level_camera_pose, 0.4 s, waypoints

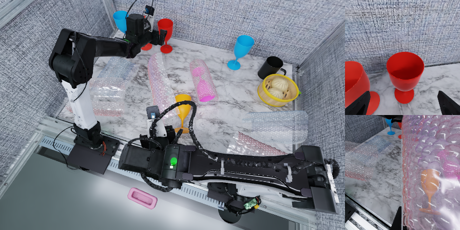R -53 494 205, -15 49 86, 98 -1 18, 2. L -78 528 725, 42 29 86, 90 0 -44, 92. Camera 710, 0 90 44, 100 0 0
R487624301485549586598499518002 L481632431542529586590500456092

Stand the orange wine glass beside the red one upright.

R487616301485545588599499517000 L480631431543529585589500455092
